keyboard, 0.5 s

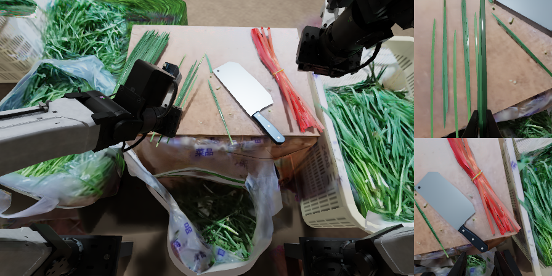R 216 360 323, 4 93 37, 97 4 -22, 33. L -89 489 284, 22 82 52, 92 0 -38, 11. Camera 561, 0 91 41, 100 0 0

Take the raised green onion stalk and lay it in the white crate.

R> a46 f25 w23 k1 e4 x1 L> d71 f2 s17 i5 e1 l1 x3
